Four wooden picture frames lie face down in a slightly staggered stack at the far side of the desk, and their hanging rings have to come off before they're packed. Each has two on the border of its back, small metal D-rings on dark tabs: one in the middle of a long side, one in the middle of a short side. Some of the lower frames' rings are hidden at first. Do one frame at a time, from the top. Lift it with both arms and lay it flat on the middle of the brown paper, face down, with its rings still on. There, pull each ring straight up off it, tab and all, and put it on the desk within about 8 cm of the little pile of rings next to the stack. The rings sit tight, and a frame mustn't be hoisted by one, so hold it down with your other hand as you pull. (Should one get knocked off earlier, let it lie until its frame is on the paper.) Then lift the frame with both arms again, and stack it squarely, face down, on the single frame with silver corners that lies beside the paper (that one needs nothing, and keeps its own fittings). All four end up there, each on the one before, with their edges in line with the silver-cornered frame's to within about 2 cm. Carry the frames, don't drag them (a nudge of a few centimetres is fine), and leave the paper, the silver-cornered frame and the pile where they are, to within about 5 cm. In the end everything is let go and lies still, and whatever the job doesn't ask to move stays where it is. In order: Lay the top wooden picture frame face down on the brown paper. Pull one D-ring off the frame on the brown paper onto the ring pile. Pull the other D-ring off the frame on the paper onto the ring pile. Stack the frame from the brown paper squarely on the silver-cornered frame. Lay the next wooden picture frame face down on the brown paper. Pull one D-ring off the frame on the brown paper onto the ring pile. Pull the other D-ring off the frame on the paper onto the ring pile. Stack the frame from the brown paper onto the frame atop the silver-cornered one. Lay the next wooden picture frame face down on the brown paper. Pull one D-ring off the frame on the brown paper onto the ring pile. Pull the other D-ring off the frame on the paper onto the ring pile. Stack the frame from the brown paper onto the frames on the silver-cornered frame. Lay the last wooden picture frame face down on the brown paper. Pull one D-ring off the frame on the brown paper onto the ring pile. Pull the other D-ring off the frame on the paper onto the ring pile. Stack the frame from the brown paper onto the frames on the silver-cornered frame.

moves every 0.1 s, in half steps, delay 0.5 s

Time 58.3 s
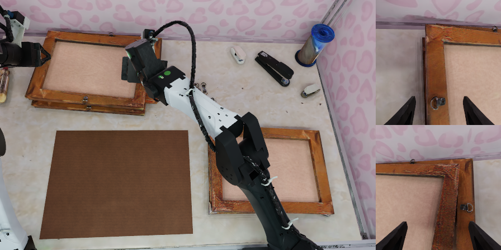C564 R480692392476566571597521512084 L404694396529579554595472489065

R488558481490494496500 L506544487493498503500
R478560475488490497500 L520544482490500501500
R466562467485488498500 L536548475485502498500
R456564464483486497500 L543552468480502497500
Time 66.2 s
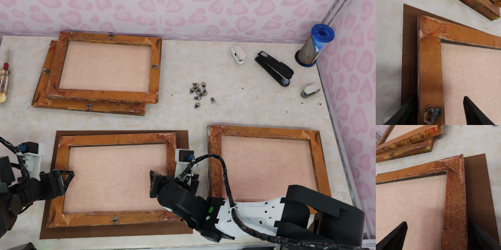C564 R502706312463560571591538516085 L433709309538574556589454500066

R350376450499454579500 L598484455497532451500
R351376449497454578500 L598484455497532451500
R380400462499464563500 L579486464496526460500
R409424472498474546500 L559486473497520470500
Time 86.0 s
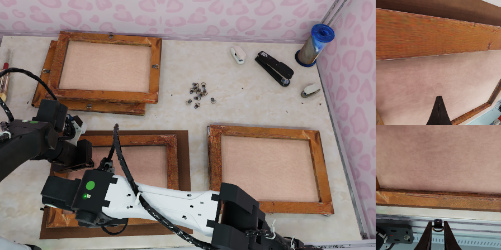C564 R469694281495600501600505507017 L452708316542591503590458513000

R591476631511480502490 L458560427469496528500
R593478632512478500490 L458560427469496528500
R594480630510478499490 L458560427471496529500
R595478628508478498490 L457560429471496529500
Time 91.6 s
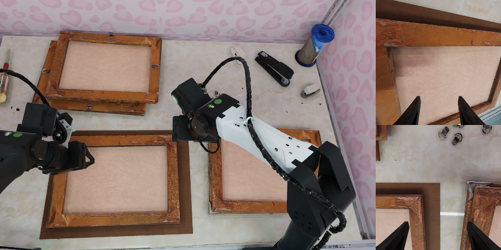C564 R518696334492596527600508502083 L447699314535592519592463509058

R490490513515522514500 L479510492506500513500
R497486517511514509500 L485510491503500511500
R498488511509508505500 L487510490502500508500
R499488509508506502500 L488512488500498507500
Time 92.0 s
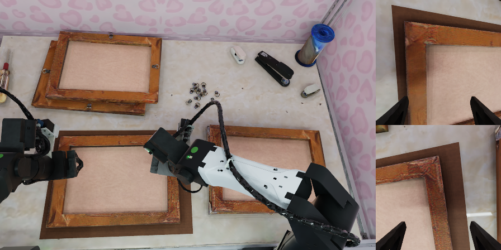C564 R508702316491593535598514489088 L437699312525592531596471507087

R500488507508506502500 L488510488500498507500
R500488507506506501500 L491512488500498507500
R500488507506504501500 L491512488500498507500
R501490505506504501500 L491512488500498507500
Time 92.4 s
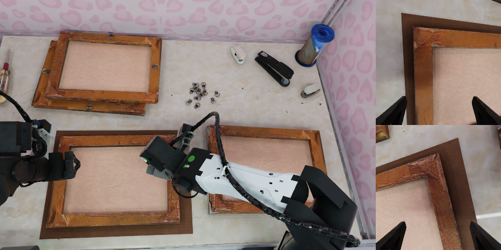C564 R506703316489591540596520481088 L435699313522591534597474505089

R501490505506504501500 L491510488500498507500
R501490505506504501500 L491510488500498507500
R501488505506504501500 L492508490
R501488505506504501500 L494506491
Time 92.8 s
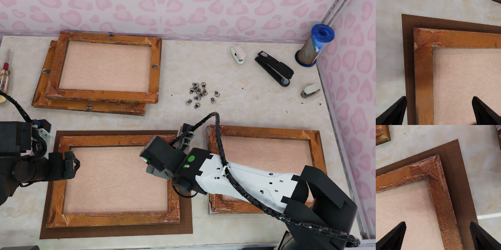C564 R506702317489591541596521480088 L435699313522591535597475505089

R500490504 L494506491
R500490504 L495506492
R500490504 L495508492
R500490504 L495508492
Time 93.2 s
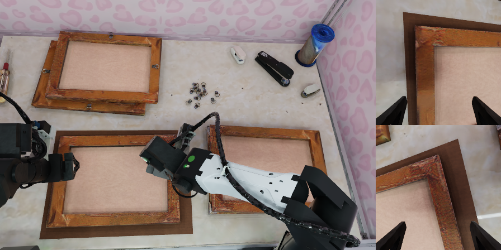C564 R506702317489591541596521480088 L434700312521591535597476505089

R501490503 L495506492
R501490503 L495506492
R499490502 L495508492
R499492502 L495506492
R499492502 L495506492
R499492502 L495506492
R499492502 L495506492
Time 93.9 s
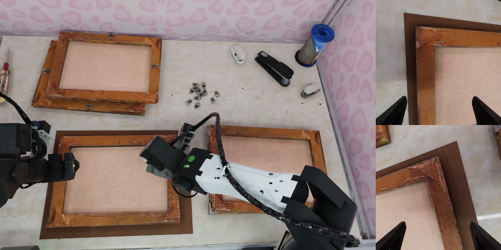C564 R506702317489590542596521479088 L434700312521591535597476505089

R499492502 L495508492
R499492502 L495506492
R500492500 L498504496
R500492500
R500496500
hold
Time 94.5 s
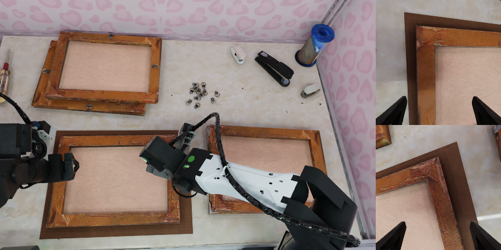C564 R506702317490590542596521479088 L434700312520591535597476505089

hold
hold
hold
hold
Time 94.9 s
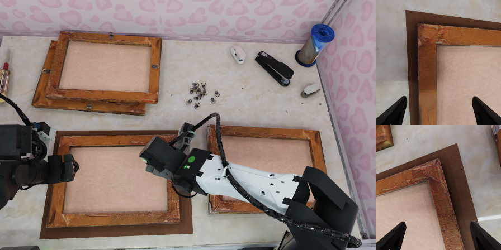C564 R506701318489590543595522479088 L433700311520592535597477506089

R501508498498498499500 L498512496497498501500
R501518498 L496526491
R504526498498498496500 L495534490495500501500
R505534496 L494534491
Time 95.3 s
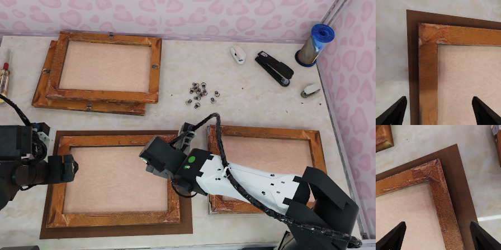C564 R506701318489589543595522479088 L433701311519592535597478506089

R502540497496498495500 L495530497
R503546495494496494500 L492530498498500503500
R503550495494496494500 L492532498
R504550493493496493500 L491532499496500502500
R504550493493496493500 L491532499
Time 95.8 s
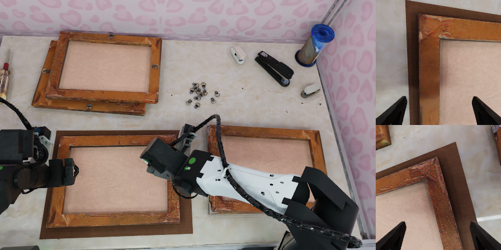C564 R506703317489589543595522479088 L433704309519592533597478506089

R501550494493496493500 L491530499496500502500
R490540494494496499500 L504522498497502501500
R476528493493494503500 L513522489494502499500
R467524489492494505500 L522522483490502496500
